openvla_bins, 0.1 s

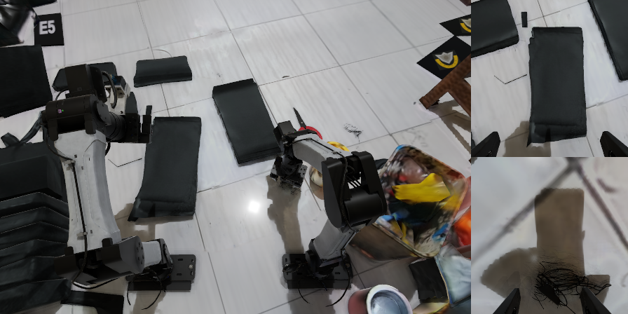R 170 83 933, 2 50 86, 92 33 -21, 58. L -263 -64 691, 2 1 100, 100 1 -2, 95. Camera 876, 0 -50 -87

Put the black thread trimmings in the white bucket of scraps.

128 128 128 128 128 128 157 128 128 128 128 128 128 255
